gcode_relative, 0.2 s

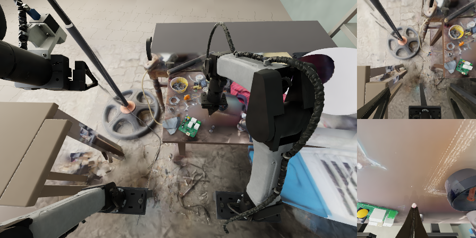R 357 -123 27, -20 0 -98, -1 -100 0, 2. L 282 273 308, 49 0 -87, -1 -100 -1, 93. Camera 54 -11 559, 45 5 -89, 4 -100 -4

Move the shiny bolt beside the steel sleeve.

T1 G91 G1 X0.1 Y0.0 Z-5.7 A0.0 B0.0 C0.0 S0.0
